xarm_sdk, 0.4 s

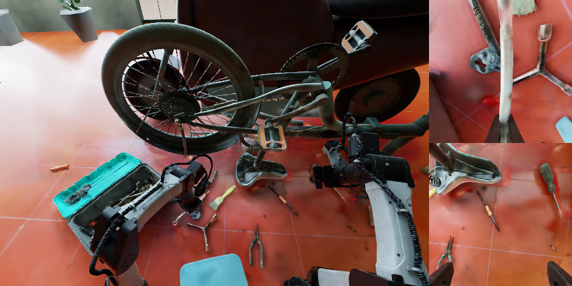R 277 -355 317, 47 0 -88, 2 -100 1, 94. L 283 135 123, 3 -1 -100, -72 -69 -1, 7. Camera -79 33 887, 69 -1 -72, -4 -100 -2
right.set_servo_cartesian([277.1, -354.5, 317.3, 179.4, -28.4, 1.2])
right.set_gripper_position(850)
left.set_servo_cartesian([282.6, 134.5, 123.1, -179.1, -1.7, -46.4])
left.set_gripper_position(63)

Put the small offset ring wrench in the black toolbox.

right.set_servo_cartesian([277.1, -354.5, 317.5, 179.4, -28.4, 1.2])
left.set_servo_cartesian([290.3, 201.8, 145.6, -179.1, -1.3, -46.9])
left.set_gripper_position(0)
